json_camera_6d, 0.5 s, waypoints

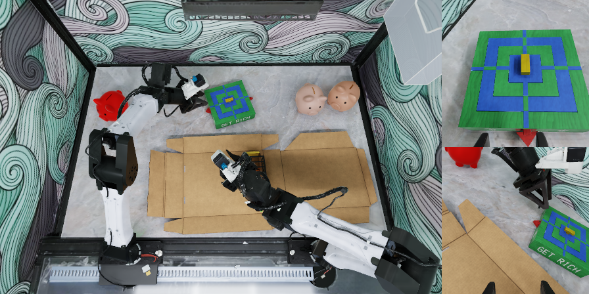R 11 31 749, -52 -58 63, 70 -71 -7, 33. L -69 -177 917, 75 -7 66, 35 89 -30, 34. Camera 893, 0 -35 -94
{"right": {"position": [0.011, 0.031, 0.749], "rotation": [-0.491, -0.405, -0.771, 0.701, -0.709, -0.074], "gripper": 0.033}, "left": {"position": [-0.069, -0.177, 0.917], "rotation": [0.563, -0.453, -0.691, 0.351, 0.888, -0.297], "gripper": 0.034}}

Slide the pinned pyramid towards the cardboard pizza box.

{"right": {"position": [0.031, 0.155, 0.735], "rotation": [-0.855, -0.139, -0.500, 0.342, -0.876, -0.340], "gripper": 0.034}, "left": {"position": [-0.001, -0.189, 0.926], "rotation": [0.539, -0.468, -0.701, 0.323, 0.883, -0.341], "gripper": 0.034}}
